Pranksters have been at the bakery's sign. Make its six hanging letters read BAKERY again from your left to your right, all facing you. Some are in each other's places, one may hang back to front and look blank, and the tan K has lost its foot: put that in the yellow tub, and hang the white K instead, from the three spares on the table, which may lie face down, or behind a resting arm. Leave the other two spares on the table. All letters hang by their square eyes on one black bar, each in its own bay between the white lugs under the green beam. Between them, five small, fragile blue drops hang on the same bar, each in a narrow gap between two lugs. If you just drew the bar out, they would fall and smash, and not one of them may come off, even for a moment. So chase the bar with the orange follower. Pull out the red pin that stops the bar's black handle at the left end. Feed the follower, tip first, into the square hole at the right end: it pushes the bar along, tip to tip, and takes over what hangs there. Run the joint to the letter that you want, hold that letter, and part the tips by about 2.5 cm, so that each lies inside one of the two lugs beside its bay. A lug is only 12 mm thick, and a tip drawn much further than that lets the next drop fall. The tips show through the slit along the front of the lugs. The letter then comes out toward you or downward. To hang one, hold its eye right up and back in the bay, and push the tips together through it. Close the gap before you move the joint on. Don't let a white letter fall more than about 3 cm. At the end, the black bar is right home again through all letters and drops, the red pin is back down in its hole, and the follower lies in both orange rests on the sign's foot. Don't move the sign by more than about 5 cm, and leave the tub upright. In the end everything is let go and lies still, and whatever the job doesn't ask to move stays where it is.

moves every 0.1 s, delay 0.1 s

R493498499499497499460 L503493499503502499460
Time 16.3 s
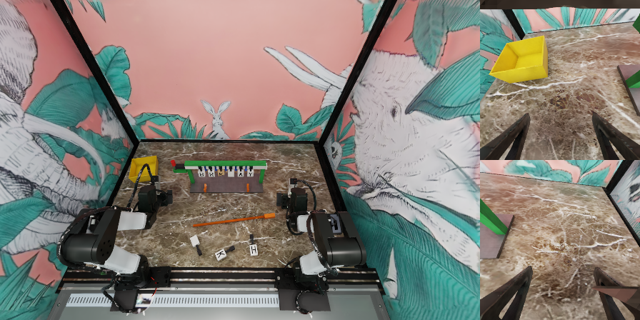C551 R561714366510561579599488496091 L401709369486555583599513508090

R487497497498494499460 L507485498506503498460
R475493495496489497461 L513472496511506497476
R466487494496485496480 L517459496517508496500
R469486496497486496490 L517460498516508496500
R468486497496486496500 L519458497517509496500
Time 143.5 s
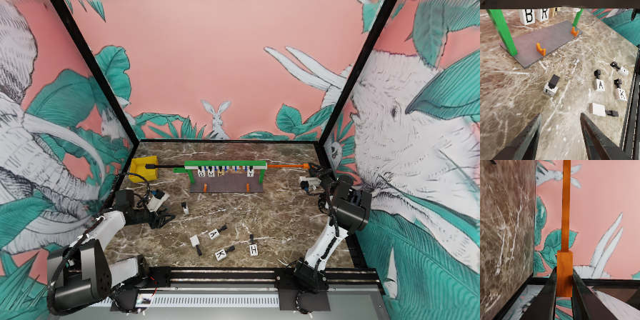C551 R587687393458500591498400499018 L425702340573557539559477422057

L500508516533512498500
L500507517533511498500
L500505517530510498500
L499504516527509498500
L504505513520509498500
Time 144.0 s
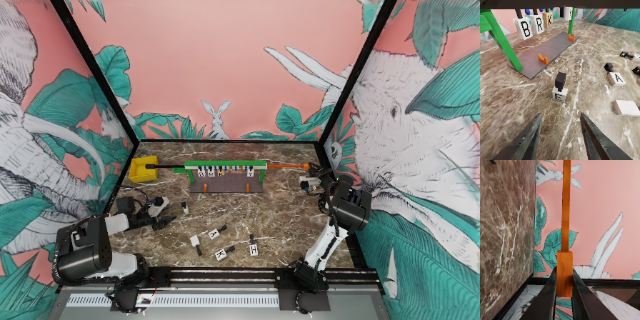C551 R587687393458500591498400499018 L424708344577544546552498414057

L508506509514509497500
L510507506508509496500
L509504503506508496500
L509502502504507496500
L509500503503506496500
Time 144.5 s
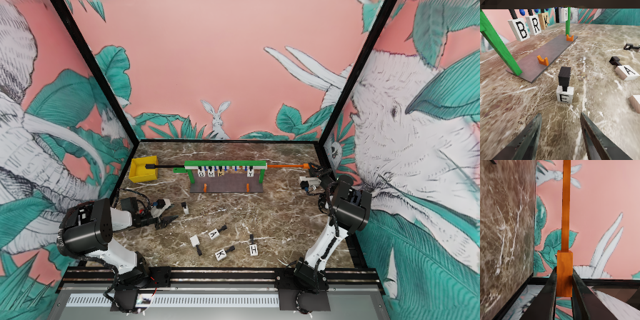C551 R587687393458500591498400499018 L425713347580539545546506412057

L510501502501506495500
L510502501499506495500
L508501500499505495500
L508501500499505495500
L508502498499505495500
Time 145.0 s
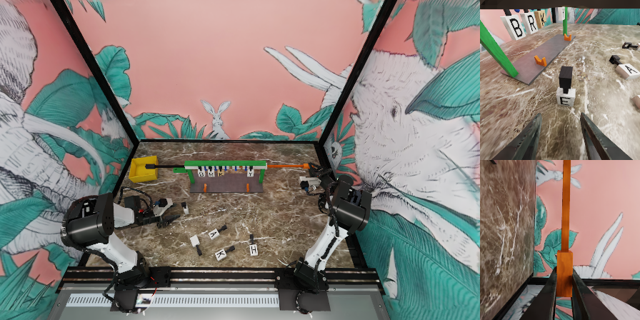C551 R587687393458500591498400499018 L426715349582539541543505410057

L508501497499505495500
L507498497500504496500
L506497497500504496500
L506497497500503496500
L505497497500503496500
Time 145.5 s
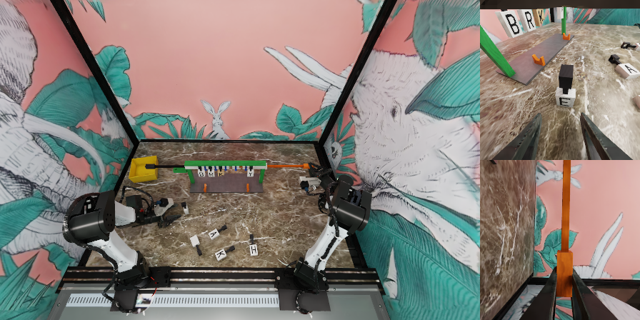C551 R587687393458500591498400499018 L427716349583539540542503409057

L505497496500503496500
L505497496500503496500
L505497496500503496500
L505497496500503496500
L505497496500503496500
L504497497500503496500
L504499498500502497500
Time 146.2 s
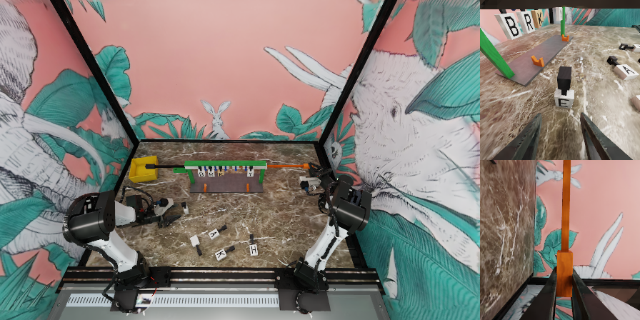C551 R587687393458500591498400499018 L428715349585537538540503408057

L502500499
L502500499
hold
hold
L503503501501503500500
L506506502503505501500
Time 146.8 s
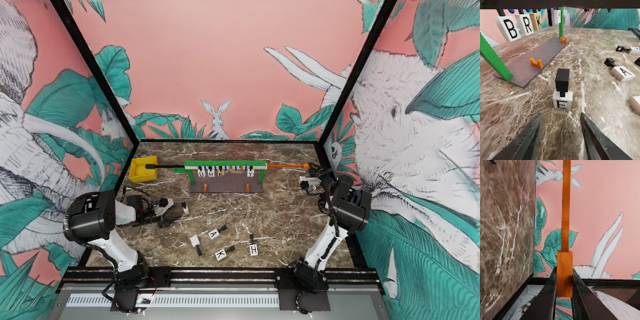C551 R587687393458500591498400499018 L429715349586536537539502408057

L509508504503507501500
L511507503503507501500
L508505504502505501500
L507503503502504501500
L506503503501504501500
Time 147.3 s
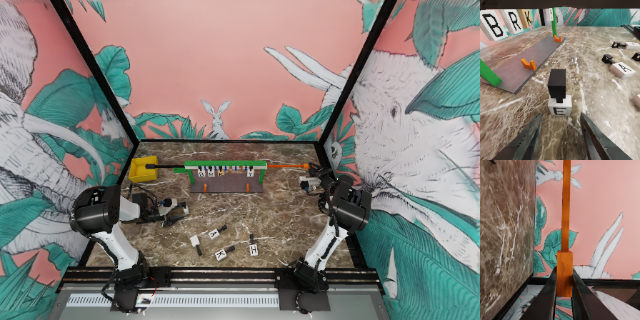C551 R587687393458500591498400499018 L432718350588536531531504405057

L507504503501504501500
L506504502500503500500
L506504501499503500500
L506504501
L504502502
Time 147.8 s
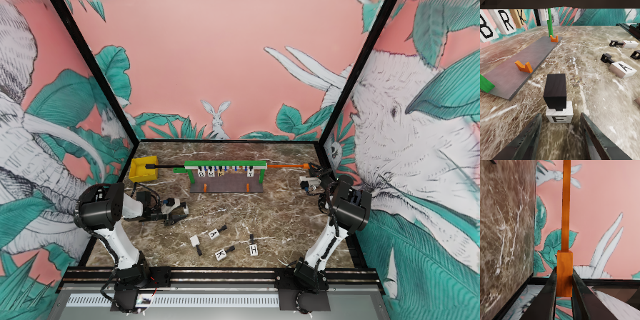C551 R587687393458500591498400499018 L435719351589536527527504404057

L502502500
hold
hold
L499502500
L499502500
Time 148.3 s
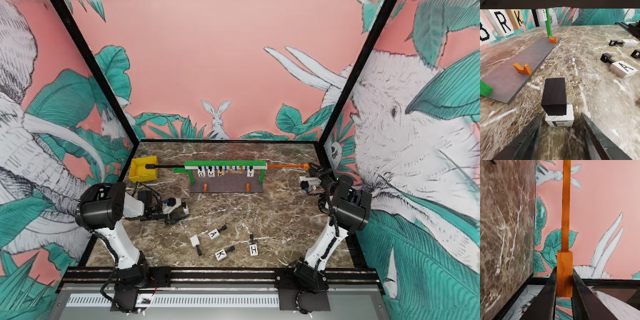C551 R587687393458500591498400499018 L436719351590536526526505404057

L499502500
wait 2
L500501500500500500500
L500500500
L500499500501500500460
L500499500501500500460
L500499500501500500463
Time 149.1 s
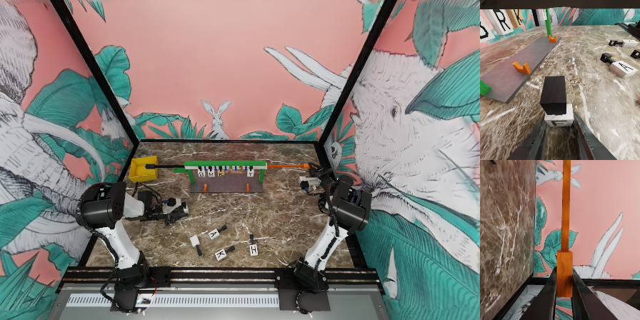C551 R587687393458500591498400499018 L436719351590536526526505404033

L500499500501500500472
L500499500501500500472
L500499500500500500472
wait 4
L500490500
L500481500
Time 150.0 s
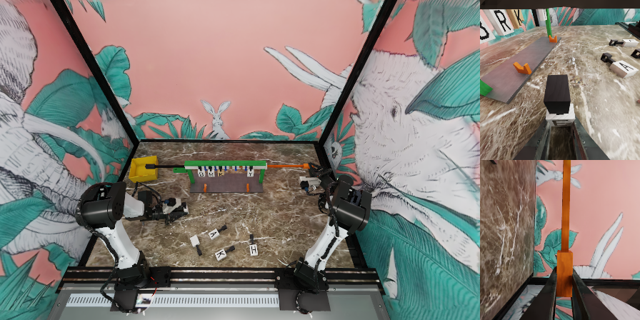C551 R587687393458500591498400499018 L436719351590536526526505404029

L501468501500499502490
L503461503500499503490
L508471505495497508490
L513487506490495513490
L516502508485492519490
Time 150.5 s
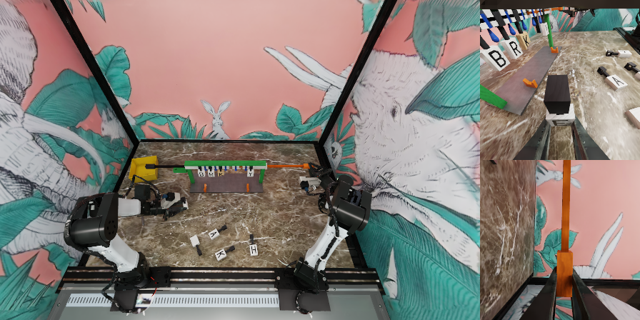C551 R587687393458500591498400499018 L439706352588539525525506403029

L515509512484490523490
L514509518486486525490
L513509521488483526490
L513507522492478526490
L513505525495475525490
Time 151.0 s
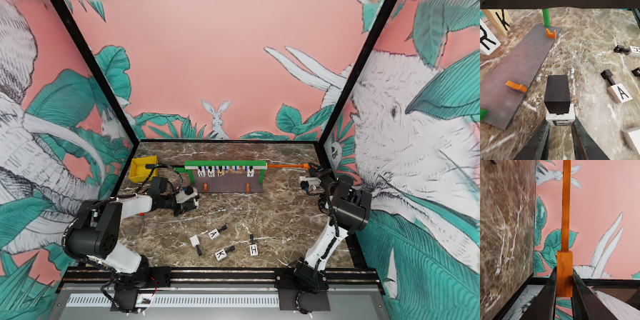C551 R587687393458500591498400499018 L451709354573565520530495405029

L513501528500472523490
L513497532504469521490
L514494533508467518490
L515492535511466515490
L516491535514465510490
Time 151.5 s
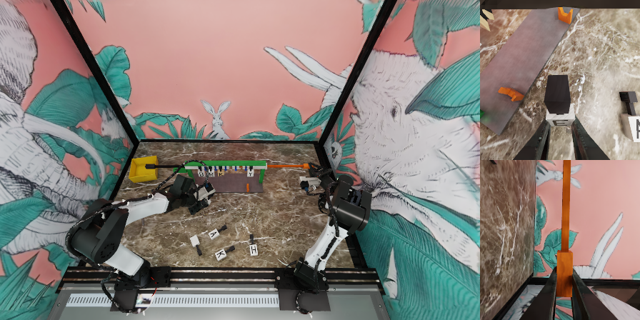C551 R587687393458500591498400499018 L461710357551580531550502413029

L517487536518464506490
L518482534521465501490
L520478534523465498490
L521474533524466494490
L522472531525467491490
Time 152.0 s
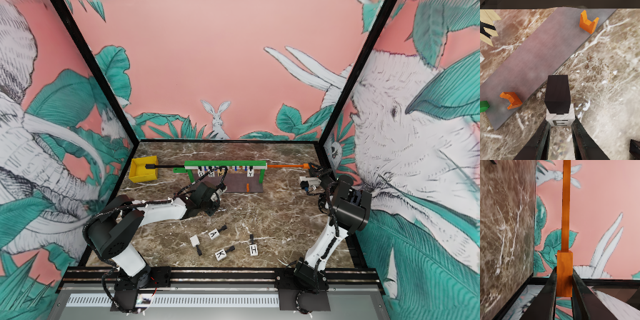C551 R587687393458500591498400499018 L472711359531579553572517433029

L521470527526469487490
L520470524526470485490
L520469522526471483490
L520467520526471482490
L517467525525473482490
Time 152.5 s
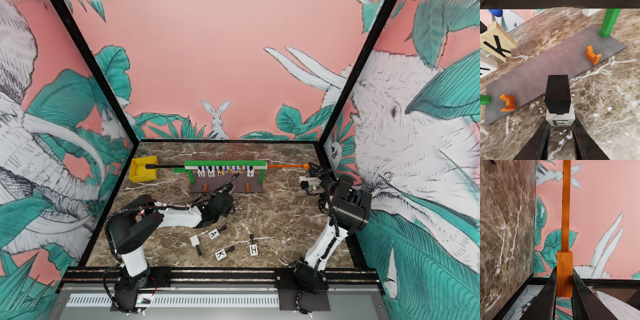C551 R587687393458500591498400499018 L484709360520562575589520460029

L513467529523474483490
L504470538519476486490
L498472540516480489490
L494475538513483491490
L491479530511486494490
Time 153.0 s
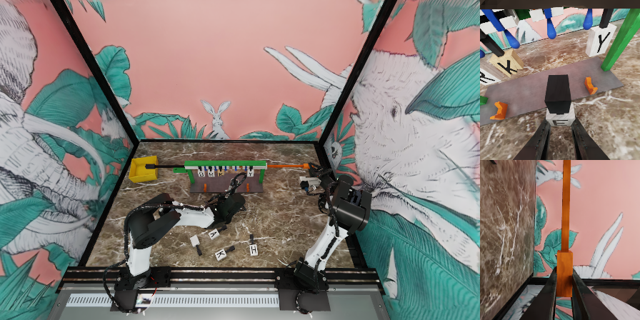C551 R587687393458500591498400499018 L490706367514550586597512477029

L492481525510488495490
L493482522509489496490
L493483522509489497490
L493483522509490497490
L492484520508490497490
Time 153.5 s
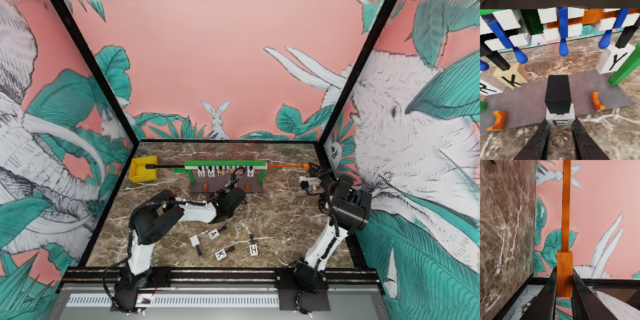C551 R587687393458500591498400499018 L490704373510547588598510483029

L492485517508491498490
L492484518508491498490
L492485518508491498490
L492485517508491498490
L492485514507491498490
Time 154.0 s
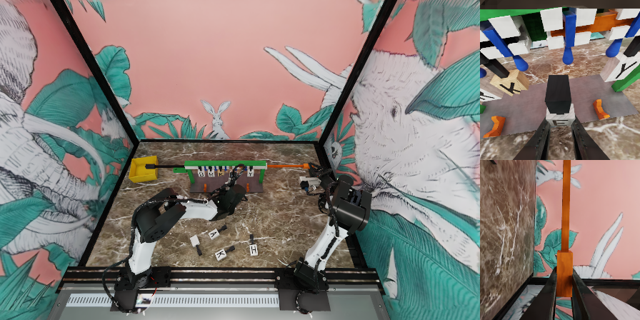C551 R587687393458500591498400499018 L489704376509546588599509486029

L492485511507492498490
L493485510507492498490
L492486510507492499490
L492486510507492499490
L492486510507492499490
L491487509507493499490
L491487509507493499490
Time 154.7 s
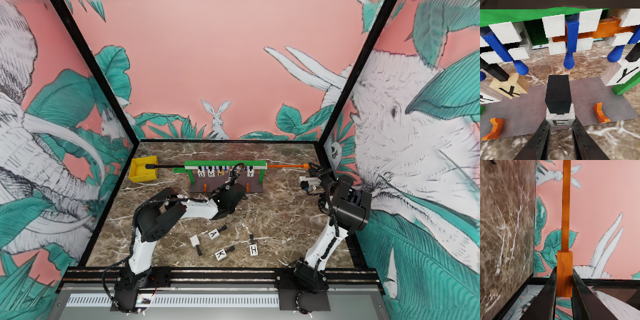C551 R587687393458500591498400499018 L490704377508545589599508487029

L492488508506493499490
L493489508506494500490
L493489507506494500490
L493489507505494500490
L494489507505494499490
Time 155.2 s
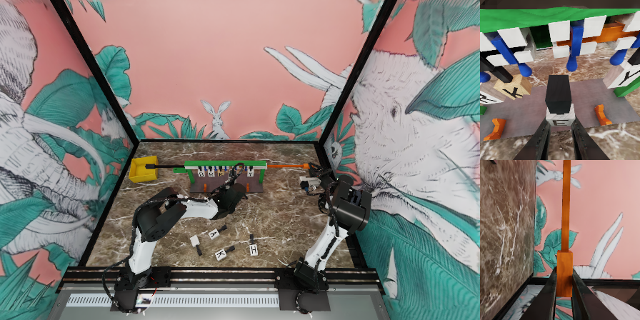C551 R587687393458500591498400499018 L489703378507544589599508488029

L494489507505494499490
L493490507505495500490
L493491506505495500490
L493491506505495500490
L493491506505495500490
L493491506505495500490
L493491506505495500490
L494492505504495500490
